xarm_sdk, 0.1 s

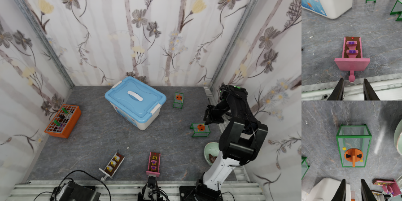R 335 -383 139, 0 27 -96, -100 -2 -1, 24. L 39 -72 77, 84 -13 -52, -15 -99 1, 32. Camera -57 -60 803, 63 -1 -77, 0 -100 1
right.set_servo_cartesian([334.9, -383.0, 138.9, -179.5, 15.8, -89.0])
right.set_gripper_position(218)
left.set_servo_cartesian([38.8, -72.2, 76.7, 178.8, -58.6, -7.6])
left.set_gripper_position(290)

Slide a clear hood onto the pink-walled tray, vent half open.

right.set_servo_cartesian([335.0, -383.0, 138.9, -179.4, 15.8, -88.9])
right.set_gripper_position(216)
left.set_servo_cartesian([39.6, -70.7, 72.7, 180.3, -58.3, -8.8])
left.set_gripper_position(293)
